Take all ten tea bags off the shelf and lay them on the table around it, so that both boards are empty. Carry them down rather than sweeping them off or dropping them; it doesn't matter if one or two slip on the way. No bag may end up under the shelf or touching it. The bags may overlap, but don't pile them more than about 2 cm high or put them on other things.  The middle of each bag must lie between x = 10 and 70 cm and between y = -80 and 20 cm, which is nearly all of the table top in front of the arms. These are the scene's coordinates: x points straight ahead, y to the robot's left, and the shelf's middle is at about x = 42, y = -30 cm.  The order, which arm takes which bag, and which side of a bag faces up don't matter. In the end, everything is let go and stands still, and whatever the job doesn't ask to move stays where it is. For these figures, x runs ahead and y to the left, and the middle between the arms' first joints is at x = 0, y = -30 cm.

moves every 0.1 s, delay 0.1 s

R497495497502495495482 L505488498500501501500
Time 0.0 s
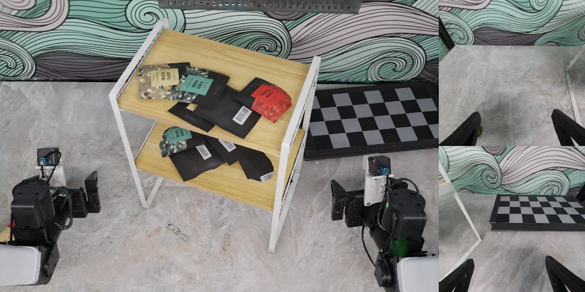C554 R568707382485534593599498516090 L426709387505536593600492497090

R494491494504489490482 L509477496500502501500
R491487491506485486490 L513463493501503502500
R489484490507483484500 L516453493502504502500
R489486491506485487500 L513463495501503502500
R487489491506485487500 L512468492499503502500
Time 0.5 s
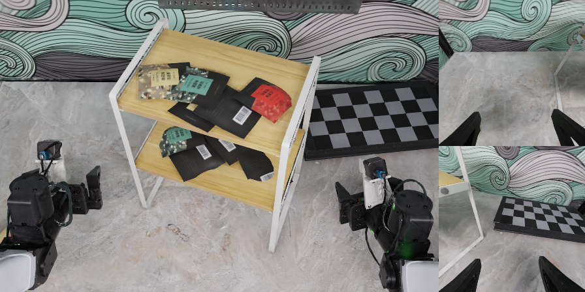C554 R567704380479532592595485527073 L431698385509534594600493493090

R487491490506484487500 L512472488497503503500
R488492490505485488500 L512472488497503503500
R488490489506485488500 L513464487499503503500
R487490489507484487500 L514464486498502503500
R487491489506485488500 L512470486497502503500
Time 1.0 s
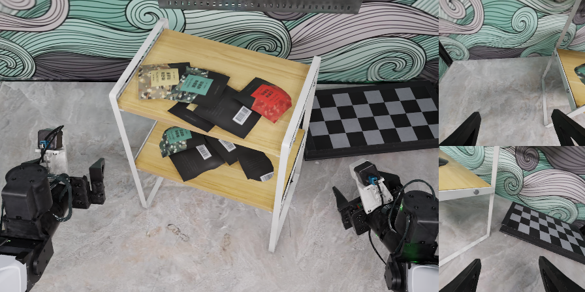C554 R564701377468530590586470540073 L436686380513534593599494489090

R487492489506485488500 L513468485497502503500
R486492488506484487500 L513467484497501503500
R488493489506486488500 L513470484497501503500
R488493489507485488500 L514466484498501503500
R487492489507484488500 L513466483497500502500
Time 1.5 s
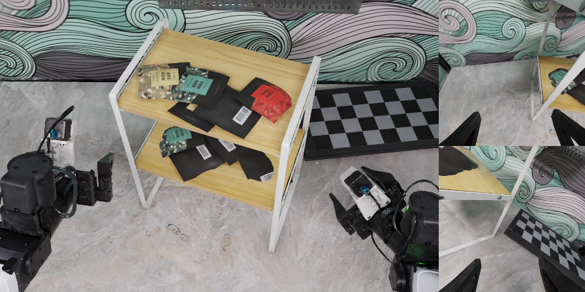C554 R561699374459529587575456550073 L442674376516536592599496484090

R488492489507486489500 L512469485497500502500
R487490489508485489500 L514467485497500501500
R487489489509484488500 L516467485497500502500
R489490490507485489500 L515470487497500501500
R488489491508485489500 L517470490497499502500
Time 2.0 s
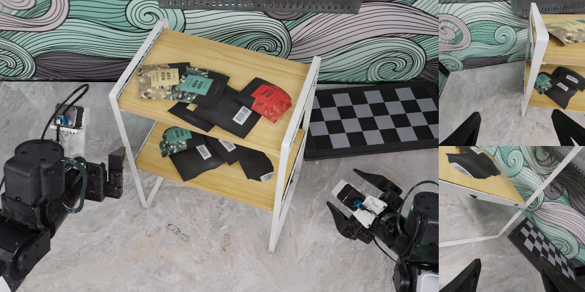C554 R557698370449530581557442558073 L451659370520538590598498479090

R487487491509484488500 L518473493495498502500
R488488491509485490500 L518477494495499502500
R488488491509485489500 L519476496496499502500
R487488490509484489500 L520475498496498502500
R488488491509485490500 L520477500497499502500
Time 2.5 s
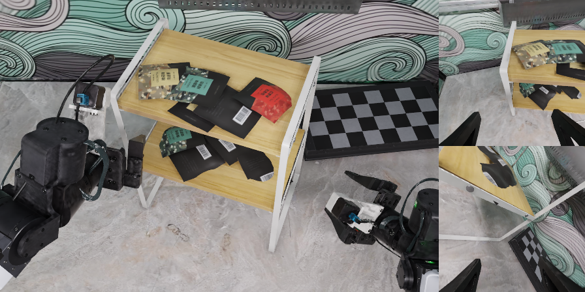C554 R554696367441531574539430560073 L461648367522542588597499477090

R487488490509484490500 L522477504497499502500
R487489489509484489500 L523478506496499502500
R488489490509485491500 L522479506497499502500
R486489491509484490500 L524482509497499502500
R485491491509483490500 L524484511496499502500
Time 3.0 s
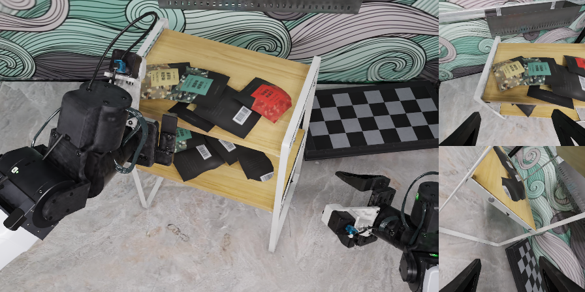C554 R551694364434532568521421558073 L473639370524545586597500474090

R486491492509485491500 L523485512497500502500
R485493492508485492500 L523489515496500502500
R484495492507485492500 L519494514496501503500
R484495494507485493500 L519493514496501502500
R487496495505488494500 L515497510497501502500
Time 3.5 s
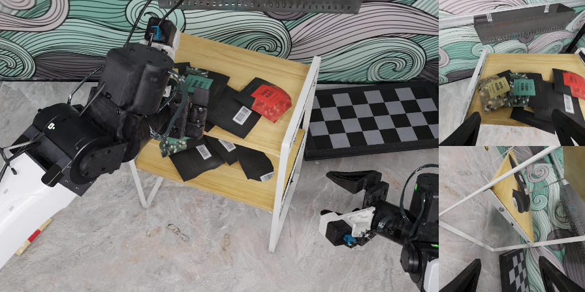C554 R548692363428534560501413550073 L484633377524548584596500473090

R487499496504489495500 L512500508496501502500
R487498496504489496500 L510503506496502502500
R488498498503490497500 L509503507497502502500
R490498498503491497500 L508504506497502501500
R490497498503492498500 L507503506497501501500
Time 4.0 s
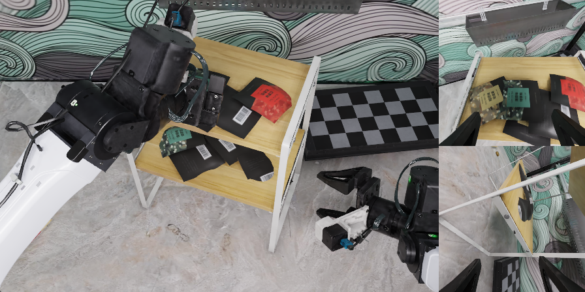C554 R545692363425536555490411545073 L488634381524552582596501471090

R490497498502492498500 L507501506
R490497498502492499500 L506501506498501501500
R491496498502492499500 L505502506498501501500
R492497497501494500500 L504501504
R493496497500495500500 L502501502
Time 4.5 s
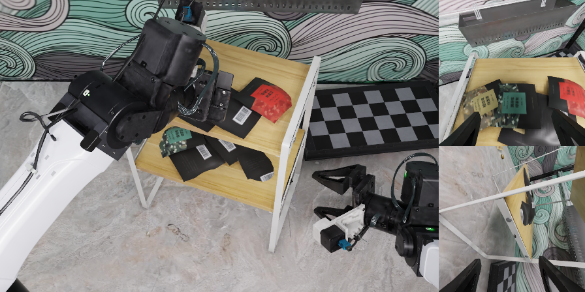C554 R544693364423537552484410541073 L491634383524554581595501470090

R493496497500496501500
R494496497499496501500
R495496497499496501500
R496497498499497501500
R497499498
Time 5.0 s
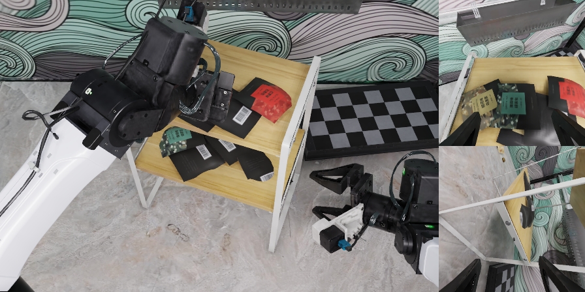C554 R543692363422537550482410540073 L492635383525555580595502470090

R498500498
L500501501
hold
hold
hold
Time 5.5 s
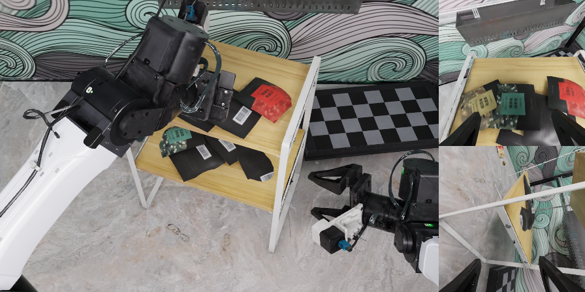C554 R542692363421537548482410540073 L492635384525555580595502470090

hold
R489501507501499500500
R478503513501497500500
R469503519501496501500
R470502524502498500500
R471499526503500500500
R471499527503500500500
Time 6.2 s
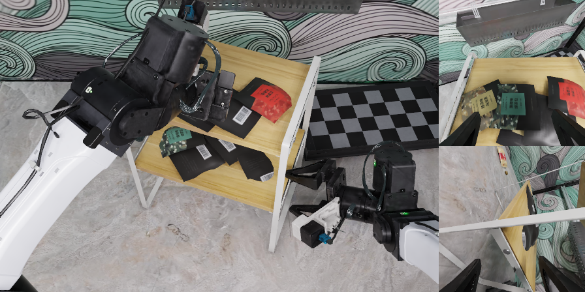C554 R532694365417538540480411541073 L492635384525555580595502470090

R483513521503502500500 L502507507499503501500
R494528516503504500500 L504514513499505501500
R503526510502505500500 L504514513499504501500
R504522506502505500500 L510518517500504500500
R504521503500505499500 L516520520500503500500
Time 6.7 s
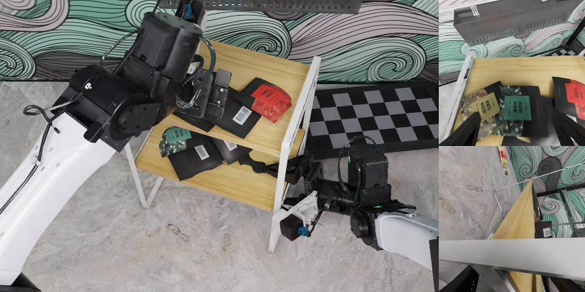C554 R524699372415535539479409536073 L491637386526556579595502468090

R512521499498505499500 L514520518
R521520494496505498500 L509520515
R527520490494504498500 L504516508
R531520487493504497500 L501511505
R523509488493503497500 L498502503503501498500
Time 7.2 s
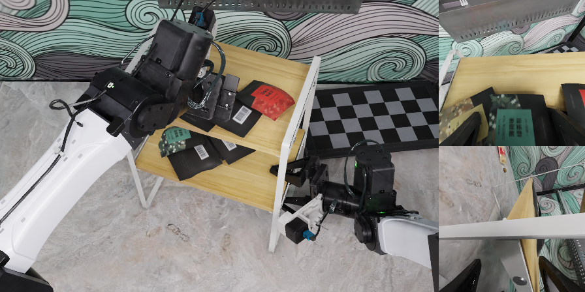C554 R528700372415532541480407532073 L494645392526557578594502466090

R513500488493502497500 L493500500
R509494490499498499500 L488499500
R509488495507495501500 L485498500
R509483499513492503500 L487500498499501500500
R509480501515492504500 L492501495499501498500
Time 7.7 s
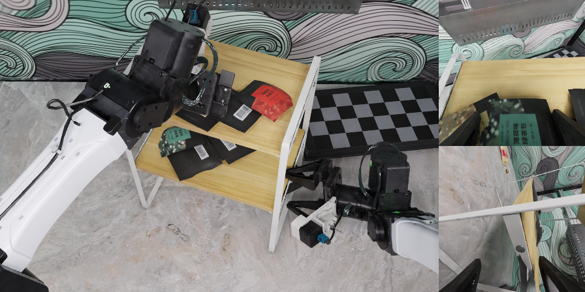C554 R533699370414533540479408532073 L492645395528555579594500466090

R506480501516492504500 L496503494498501497500
R503486500512494503500 L497502493
R503490501510495502500 L498503493498501498500
R504490502510496502500 L498505493498501497500
R505489503511496503500 L499506493498500496500
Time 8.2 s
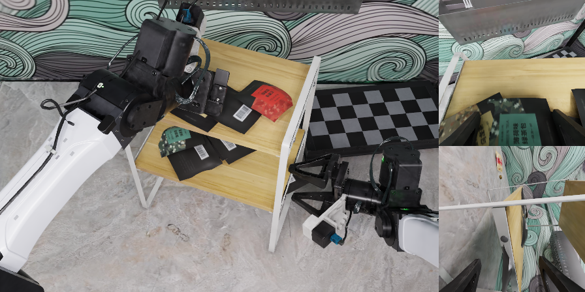C554 R534694370410525536481404519073 L491645395529555578594498466090

R506489503511496503500 L499507493497500496500
R505489503511496503500 L500508493497500497500
R504491502509498502500 L499507493497501498500
R503494502506499501500 L499507493497501499500
R503497502504500500500 L499507493497501499500
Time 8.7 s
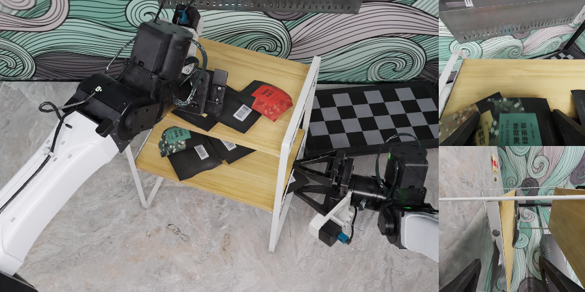C554 R535690370408518534484402508073 L491646395531554578594495467090

R503499502 L499507493
R504499502 L499507493
R504500503 L499507494497500500500
R503500502 L499507495497500500500
R502500501 L500507496497500501500
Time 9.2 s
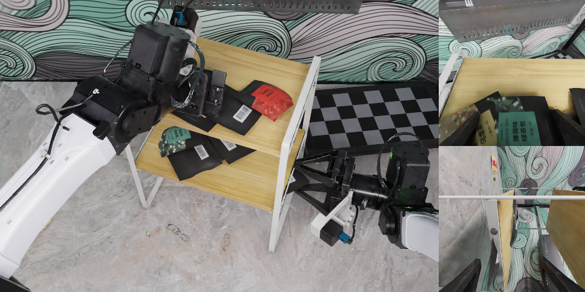C554 R535689371407517534484401505073 L491646394532553578594493466090

R501500501 L500506497
L500507497
L500506498
L500506498
L499506498
L499505499
L500504499
L500504499
L500504499
L499504500
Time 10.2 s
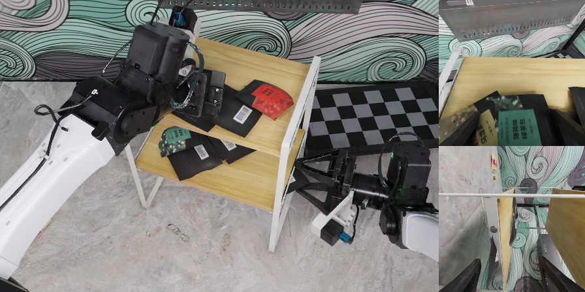C554 R536689371407517534484401504073 L491646394532554578594493467090

L499504500
R500501500500500500460 L500504500499500501483
R500501500500500500460 L500504500499500500483
R499501500500500500460 L501493500499501500488
R499500500500500500466 L501485500500501500488
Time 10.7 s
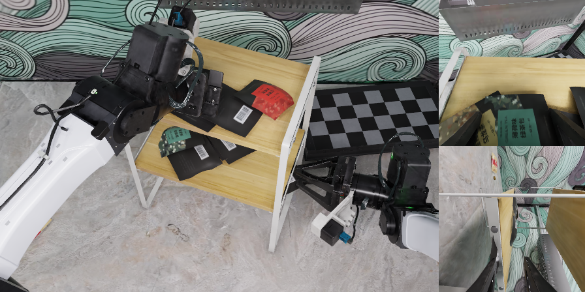C554 R536690371407517534484401505029 L490646393531554578594493467086

R500500500500500500476 L502478501501501500488
L503481504503500499490
L503476506505500498490
L503472507507500498490
L504469509508500497490
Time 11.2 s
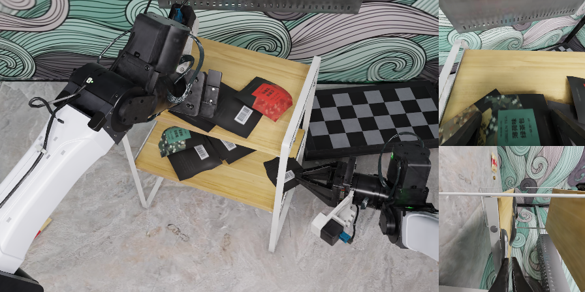C554 R536689371407516534484401504003 L489645391530561573594493467086

L504467510510500497490
L504465510511500496490
L504463511512500496490
L505462511512500495490
L505464512512500495490
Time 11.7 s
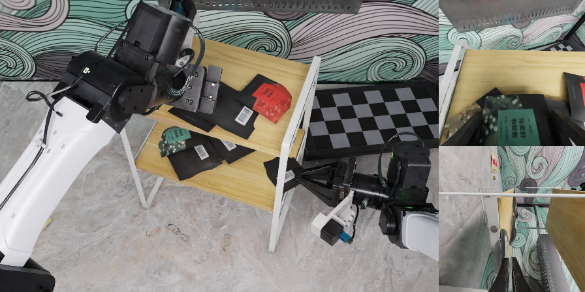C554 R536689371407516534484401504003 L489643390530564571594493467086

L505468511512500496490
L505472512512500496490
L505473512512500496490
L506472513512500495490
L506471513513500495490
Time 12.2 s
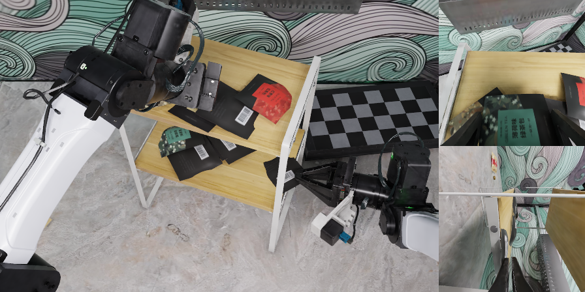C554 R536689371407516534484401504003 L489641390530564571594493467086

L506473513512500495490
L505476512511500496490
L504478510510500496490
L503483508508500497490
L503490506505500498490
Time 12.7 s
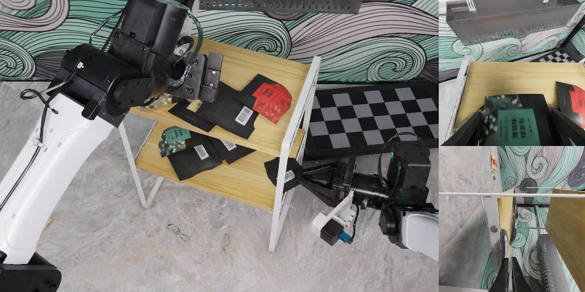C554 R536689371407516534484401504003 L490636392532558575594493466086

L501494503503500499490
L501497501
hold
hold
hold
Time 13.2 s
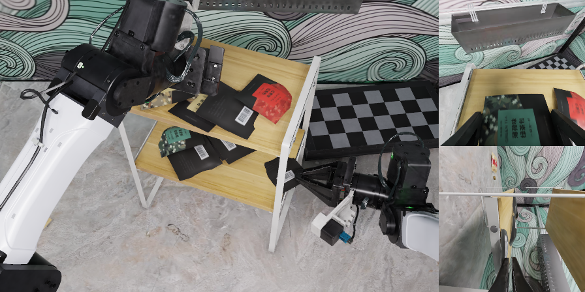C554 R536689371407516534484401504003 L491634394532554577594493466086

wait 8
L496497488501499499490
R499500499 L492492477504499499490
R504498498500502500498 L487491464505499498490
R509496497500504499498 L483480457509499496490
R512495495500506499498 L482474459510498494490
R515493494500508499498 L483481461510497494490
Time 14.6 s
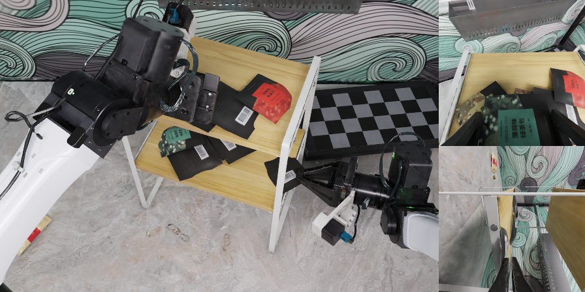C554 R537689371408517535484401505003 L488637382532556577593496464086

R516491494502508499498 L486492463508496494490
R518489495502509499498 L486503462506496496490
R520487495503510498498 L487509465506496496490
R522486494503511498498 L487512467506496495490
R523486494503511498498 L487515469506495495490
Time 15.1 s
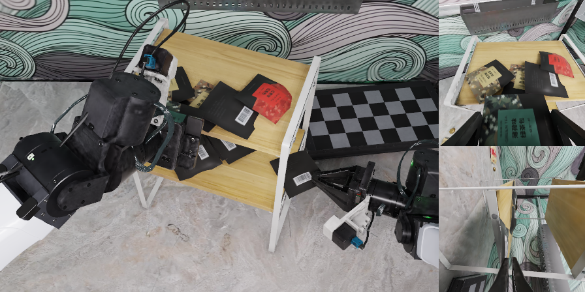C554 R544687369412518544484402509003 L483638364533550580593496464086

R522490494502512498498 L489520476506495495490
R520494495502512498498 L491526481506494495490
R519496495501512498498 L492531486505494495490
R519497497501512498498 L495533491505494495490
R519498497501512498498 L497532496505495495490
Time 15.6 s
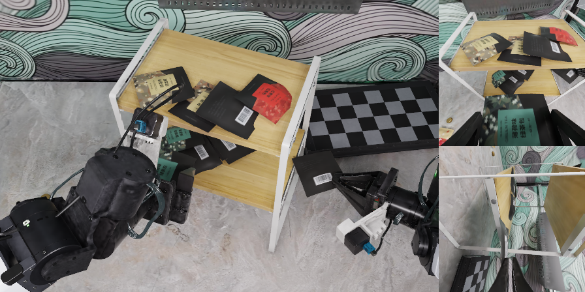C554 R552685366420520556483402511003 L480652353531547582594498466086

R518500497501512498498 L498533499505495495490
R512499498502509499498 L498518501504496494490
R510502499502509499498 L499519502504496494490
R509504500502510498498 L499521503504496493490
R512506500502512497498 L498534502503496495490
